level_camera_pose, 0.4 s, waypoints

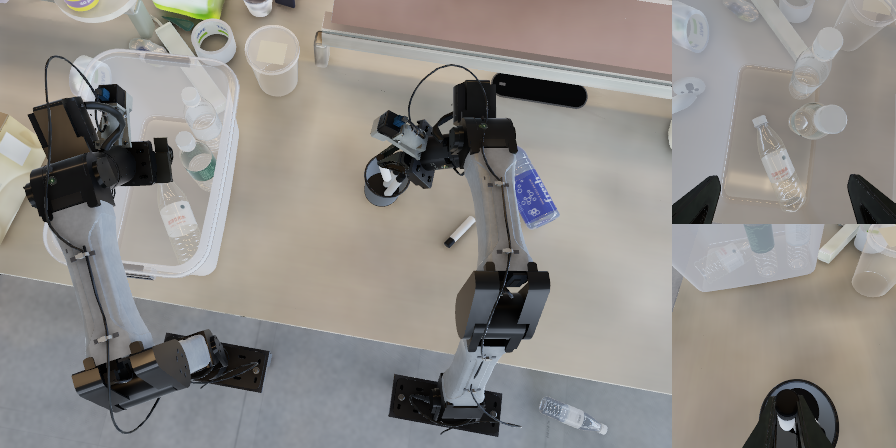R 88 879 336, -75 64 13, 25 9 96, 14. L -318 799 313, 5 86 51, 100 -6 2, 92. Camera 1064, 0 97 24, 100 0 0
R522720334425564513525509596014 L420700328505586551600494502092

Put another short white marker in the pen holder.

R521719334424563514525510596000
